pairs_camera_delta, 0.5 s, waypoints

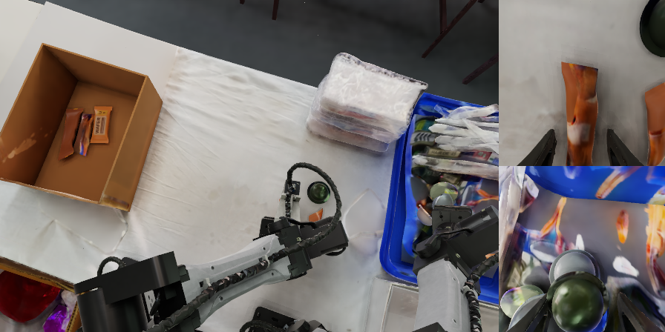R 438 126 702, 59 -11 80, 8 99 7, 64. L 73 142 742, 4 -1 100, 99 16 -4, 50. Camera 775, 0 -23 -97

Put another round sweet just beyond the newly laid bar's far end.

R: position x=+7 y=-7 z=+1 rotation rx=+0.3 ry=+0.6 rz=-0.8 grip=-17 | L: position x=-5 y=+3 z=+5 rotation rx=-0.2 ry=-0.7 rz=-0.4 grip=+1
